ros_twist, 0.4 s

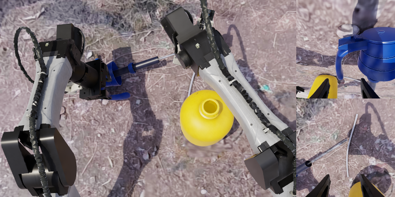R 465 -16 145, 30 -6 -95, -29 -96 -3, 51. L 395 235 98, -9 -34 -94, 99 5 -11, 51. Camera 190 27 929, 20 11 -97, 0 -99 -11

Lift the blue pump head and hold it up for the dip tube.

right_twist: {linear: {x: 0.000, y: 0.000, z: 0.000}, angular: {x: 0.00, y: 0.00, z: 0.00}}
right_gripper: {position: 0.050}
left_twist: {linear: {x: -0.019, y: -0.053, z: -0.078}, angular: {x: 0.00, y: 0.09, z: -0.03}}
left_gripper: {position: 0.044}
